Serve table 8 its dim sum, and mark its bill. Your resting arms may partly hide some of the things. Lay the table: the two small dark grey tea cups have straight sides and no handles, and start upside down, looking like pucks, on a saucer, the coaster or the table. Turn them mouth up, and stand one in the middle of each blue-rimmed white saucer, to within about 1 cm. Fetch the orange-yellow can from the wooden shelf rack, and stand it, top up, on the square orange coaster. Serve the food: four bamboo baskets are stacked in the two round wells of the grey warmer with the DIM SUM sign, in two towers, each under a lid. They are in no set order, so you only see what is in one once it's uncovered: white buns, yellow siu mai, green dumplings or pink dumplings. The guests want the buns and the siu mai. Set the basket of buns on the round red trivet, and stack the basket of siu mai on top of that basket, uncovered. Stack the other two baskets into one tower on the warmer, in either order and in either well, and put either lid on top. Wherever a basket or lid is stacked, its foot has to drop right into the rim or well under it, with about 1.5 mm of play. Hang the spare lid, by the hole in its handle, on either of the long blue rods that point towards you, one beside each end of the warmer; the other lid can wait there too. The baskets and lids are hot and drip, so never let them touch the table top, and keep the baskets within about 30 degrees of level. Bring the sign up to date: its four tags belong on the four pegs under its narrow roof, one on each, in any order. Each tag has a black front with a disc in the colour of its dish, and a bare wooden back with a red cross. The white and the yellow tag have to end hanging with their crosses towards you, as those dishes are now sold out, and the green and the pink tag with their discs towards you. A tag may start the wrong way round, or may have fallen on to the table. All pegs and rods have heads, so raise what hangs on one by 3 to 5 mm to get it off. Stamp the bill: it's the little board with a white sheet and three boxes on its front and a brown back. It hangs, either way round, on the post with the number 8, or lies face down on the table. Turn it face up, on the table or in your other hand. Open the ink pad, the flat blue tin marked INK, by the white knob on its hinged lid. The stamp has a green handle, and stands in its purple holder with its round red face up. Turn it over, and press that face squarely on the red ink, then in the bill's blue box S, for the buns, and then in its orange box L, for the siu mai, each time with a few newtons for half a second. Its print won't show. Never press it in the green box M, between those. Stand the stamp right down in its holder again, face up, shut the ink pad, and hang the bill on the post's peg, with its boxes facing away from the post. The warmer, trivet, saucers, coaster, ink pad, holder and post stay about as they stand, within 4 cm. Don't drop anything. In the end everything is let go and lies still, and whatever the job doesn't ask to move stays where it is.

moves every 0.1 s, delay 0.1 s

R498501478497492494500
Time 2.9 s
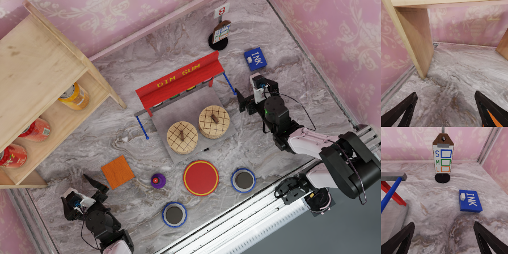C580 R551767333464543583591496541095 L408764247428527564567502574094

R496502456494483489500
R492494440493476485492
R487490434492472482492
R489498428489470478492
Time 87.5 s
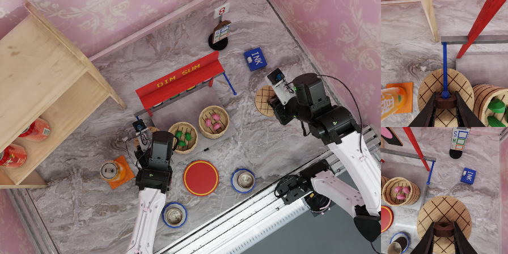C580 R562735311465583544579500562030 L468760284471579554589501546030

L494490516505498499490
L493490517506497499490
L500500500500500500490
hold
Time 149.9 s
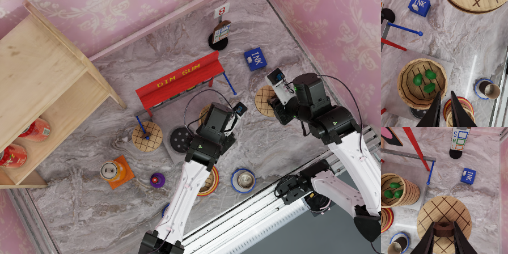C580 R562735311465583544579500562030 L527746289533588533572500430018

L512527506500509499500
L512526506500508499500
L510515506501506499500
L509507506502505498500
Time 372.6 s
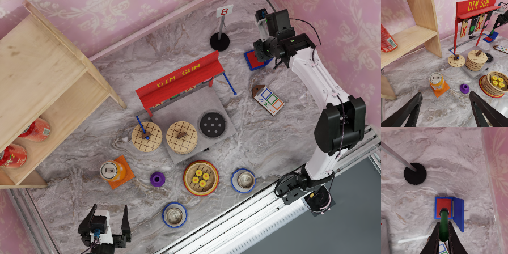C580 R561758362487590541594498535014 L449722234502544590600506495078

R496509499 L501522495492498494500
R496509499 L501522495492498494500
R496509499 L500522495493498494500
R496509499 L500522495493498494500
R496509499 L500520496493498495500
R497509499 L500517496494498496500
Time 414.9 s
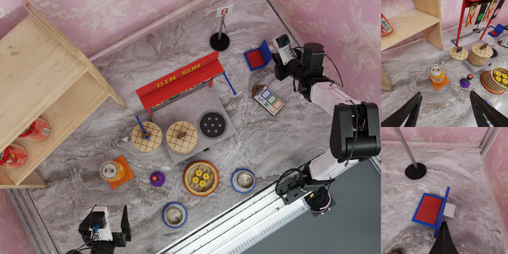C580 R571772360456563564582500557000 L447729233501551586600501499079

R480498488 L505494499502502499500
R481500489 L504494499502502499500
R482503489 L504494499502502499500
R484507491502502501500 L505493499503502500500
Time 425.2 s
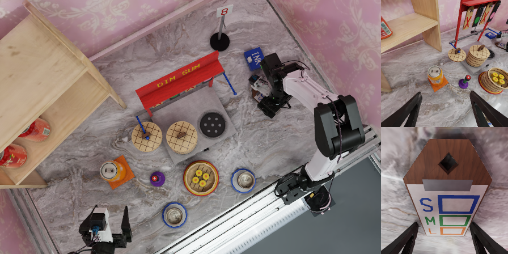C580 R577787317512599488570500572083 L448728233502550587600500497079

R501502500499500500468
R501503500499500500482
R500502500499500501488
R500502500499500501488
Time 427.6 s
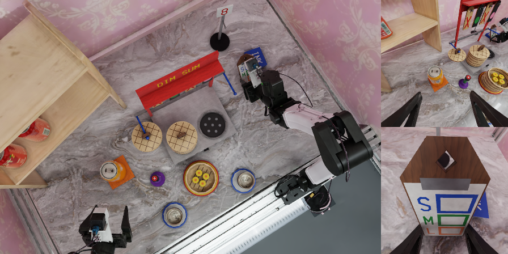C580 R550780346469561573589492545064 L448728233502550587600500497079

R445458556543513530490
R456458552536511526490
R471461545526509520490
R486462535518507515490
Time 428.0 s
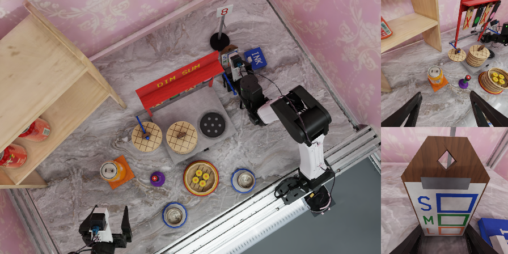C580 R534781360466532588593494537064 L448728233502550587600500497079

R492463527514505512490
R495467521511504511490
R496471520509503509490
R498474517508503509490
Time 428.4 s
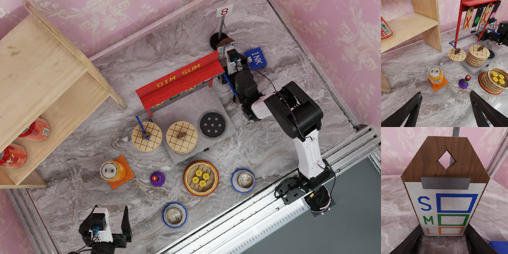C580 R532778365467526591593496535064 L448728233502550587600500497079

R500476514507503508490
R501479510506503507490
R501480509506502507490
R501480509506502507490
R500480509506502507490
R500480509506502507490
R500480509506502507490
R500480509506502507490
R500480509506502507490
R500480508506502506490
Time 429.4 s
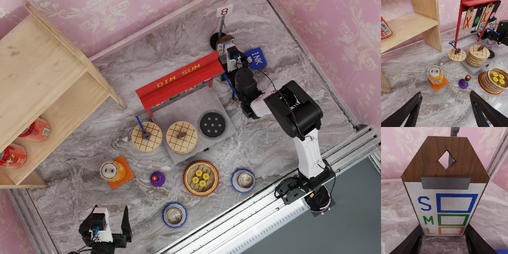C580 R532776367467524592594497534064 L448728233502550587600500497079

R500484505505502505490
R500489503504501503490
R500492502503501502490
R500493501502500502490
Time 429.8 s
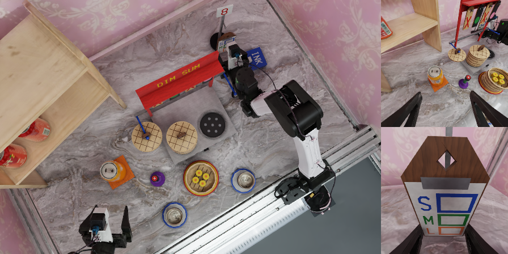C580 R532773368468520592594499533064 L448728233502550587600500497079

R500494501
R500494501
R500494501
R499495501
R499494501
R499494501
R499494501
R499494501
R499495501
R499495501
R499495501
R499496500
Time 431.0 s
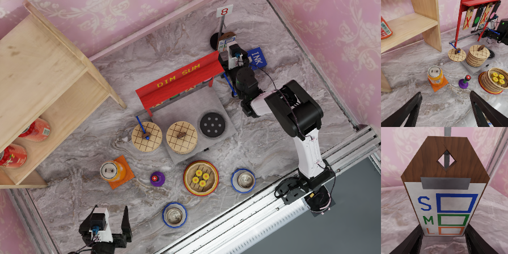C580 R532773369468519593594500533064 L448728233502550587600500497079

R499496500
R499496500
R498496504502500501490
R496496508
R495496511502501502490
R496498511
R498501507
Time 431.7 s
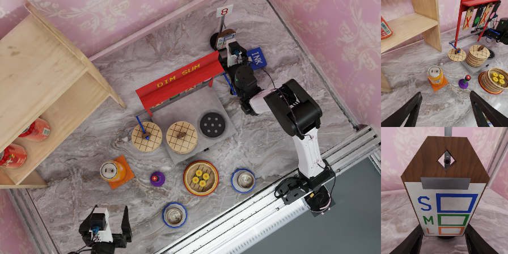C580 R530771372468516593595501533064 L448728233502550587600500497079

R500503503
R501505501
R501506500
R501506500
R501506500
R501506500
R501505500
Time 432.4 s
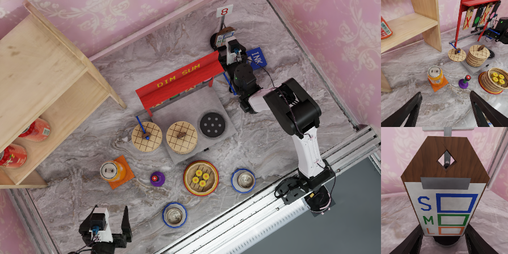C580 R530770372468515593595501532064 L448728233502550587600500497079

R500504500
R500502500
hold
hold
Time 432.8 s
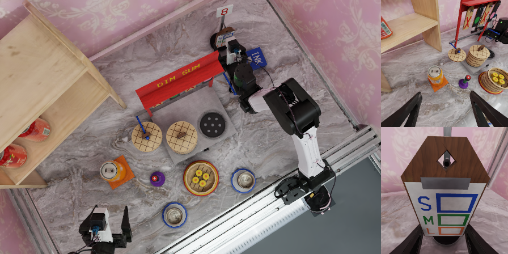C580 R530771372468516593595501532064 L448728233502550587600500497079

hold
R500501501
R500501503501500500490
R501501503
R501501502
hold
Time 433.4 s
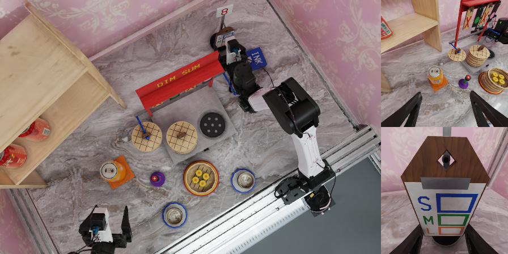C580 R531772373469517593595501532064 L448728233502550587600500497079

R499496500
R499496500
R499496500
R499496500
R499496500
R499496500
R499497500
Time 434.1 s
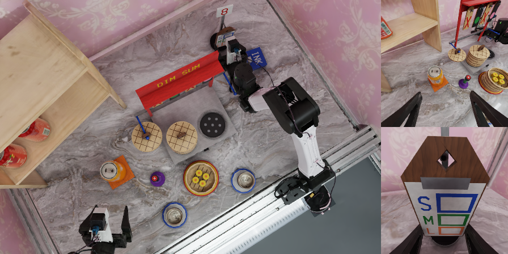C580 R531772373468516594595501532064 L448728233502550587600500497079

hold
hold
hold
hold
R499499501
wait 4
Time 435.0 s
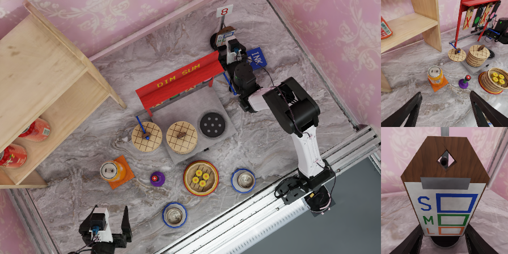C580 R531771374468515594595501532064 L448728233502550587600500497079

hold
R498500504
R497500507501501500490
R498502506
R500505502
R501506499
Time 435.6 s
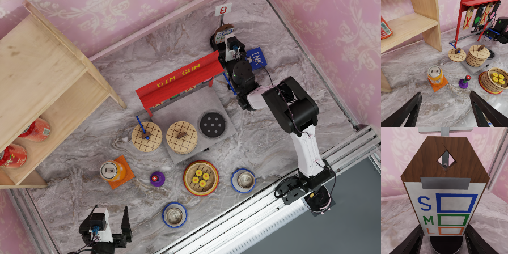C580 R529770375468513594595501532064 L448728233502550587600500497079

R501505499
R501505499
R501505499
R501505499
R501505499
R501505499
R501504499
R501503500
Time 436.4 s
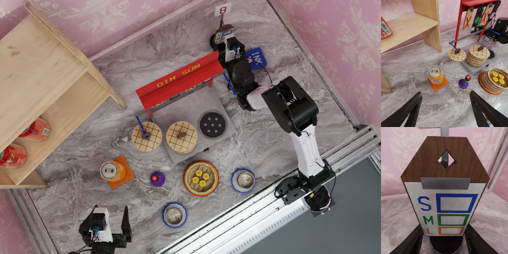C580 R529771375468514594595501532064 L448728233502550587600500497079

R501502500
hold
hold
hold
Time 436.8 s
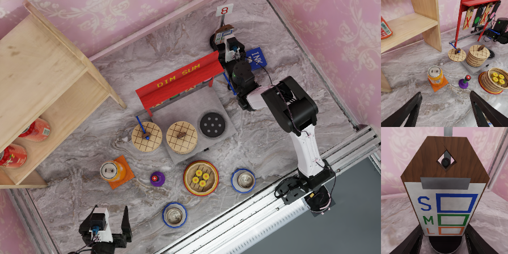C580 R529771375468514594595501532064 L448728233502550587600500497079

hold
hold
hold
hold
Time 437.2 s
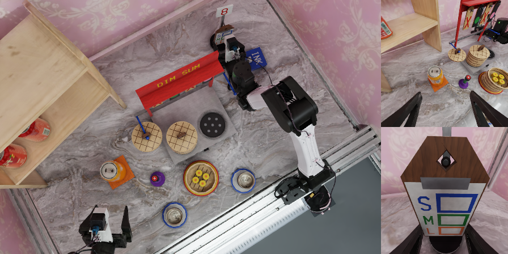C580 R530772375469515594595501532064 L448728233502550587600500497079

hold
R498498506501500501490
R495498512502500502490
R495498512502500502490
R497498508
R499499503
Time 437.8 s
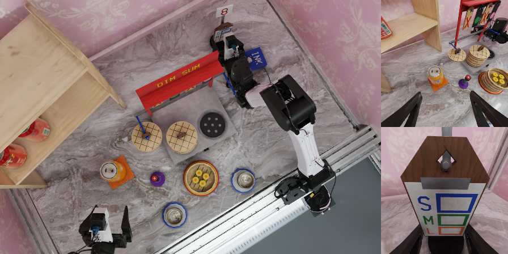C580 R529771378469513594595501531064 L448728233502550587600500497079

R499499502
R499499502
R499499502
R499499502
R499499502
R498499502
R498500501
hold
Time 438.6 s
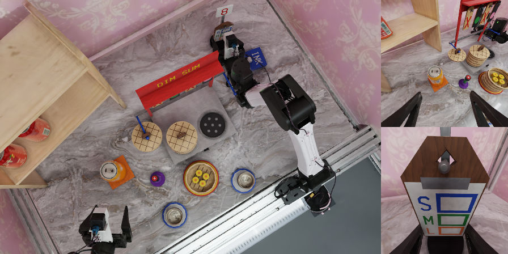C580 R529771378469512594595501531064 L448728233502550587600500497079

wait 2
R499501500
R499502500
R500501500500500500514
R500501500500500500513
R500499500501500501510
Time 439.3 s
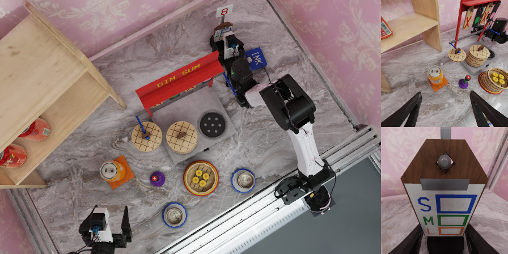C580 R529772378469513594595501531075 L448728233502550587600500497079

R500499500
R503492485
R506485469503499502500
R520479458502497501500
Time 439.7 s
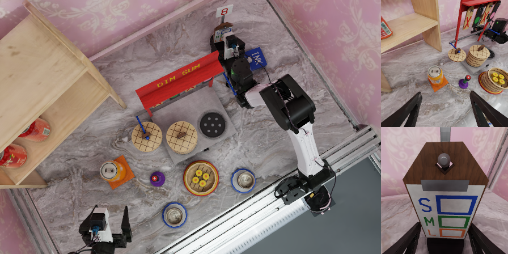C580 R531774376469515594595501531075 L448728233502550587600500497079

R530465458504496502500
R539450463504493502500
R546446467502491501500
R548448463500488498500
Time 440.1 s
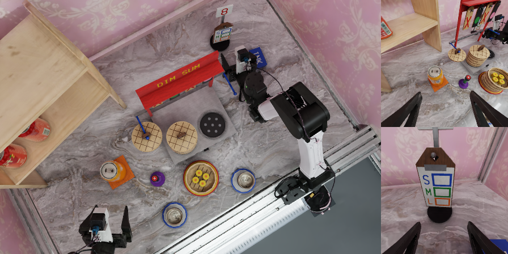C580 R546764361466517592594501534075 L448728233502550587600500497079

R540454454497484495500
R521466440493478492500
R509476430490474490500
R500487428487473489505
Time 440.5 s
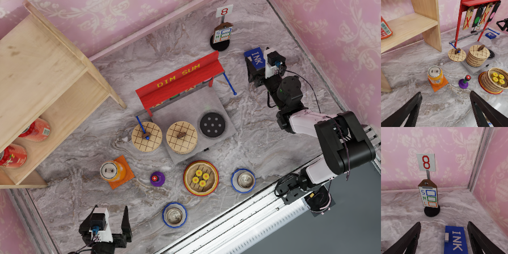C580 R556747349455517588589498546075 L448728233502550587600500497079

R498498427484474488505
R497501431483475487500
R498501433483476487500
R500501432483477487500
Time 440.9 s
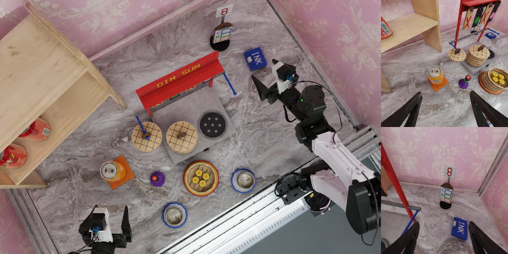C580 R557736331439525575576494564079 L448728233502550587600500497079

R500496431484477488500
R501497428483477488500
R502500426482477488500
R502505435482480490500
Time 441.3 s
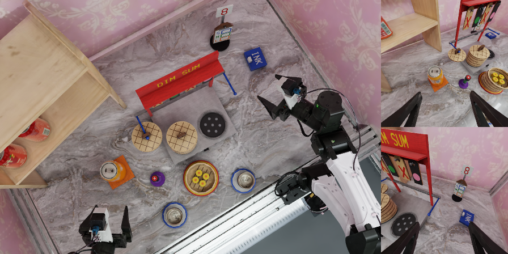C580 R558727314429536561562492578079 L448728233502550587600500497079

R502509444484483491500
R501512457487487494500
R500511466489490495500
R500506472493492497500
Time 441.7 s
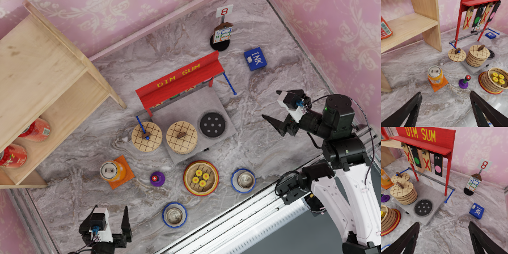C580 R558728303426547547552497585079 L448728233502550587600500497079

R500500476495493498500
R500498481497495500500
R499499485498496500500
R499500488499497501500
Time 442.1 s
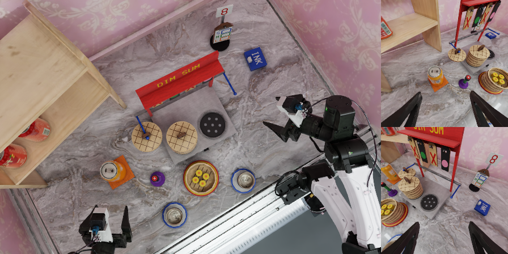C580 R559728299425550544550499587079 L448728233502550587600500497079

R499499490499497501500
R499499490500497501500
R499499490499497501500
R498499491500497501500
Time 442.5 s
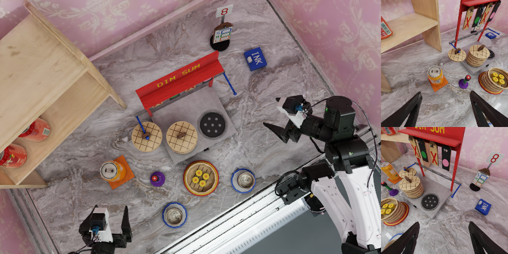C580 R559728299425550543549499587079 L448728233502550587600500497079

R498499491
R498499491
R498499491
R498499491
R498499491
R499500492
R499502494
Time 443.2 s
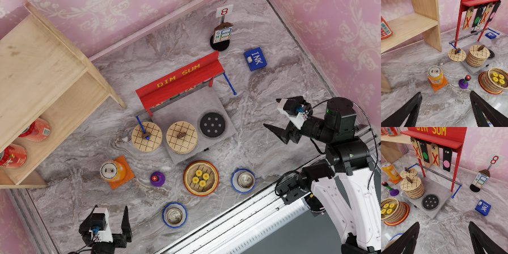C580 R559727298424549543548498588079 L448728233502550587600500497079

R499502497
R499502497
R500502498
R500502498
R500502498
R500502498
R500502498
R499501498
R500501499
R500502499
hold
R500501499
R500501499
R500501499
R500501499
hold
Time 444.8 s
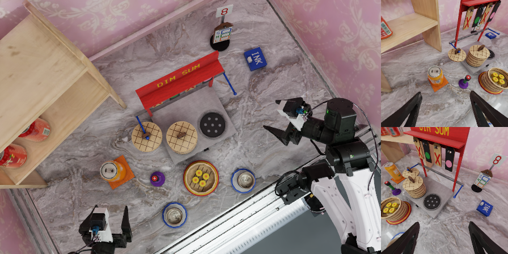C580 R558727297424549542547499588079 L448728233502550587600500497079

hold
hold
hold
hold
hold
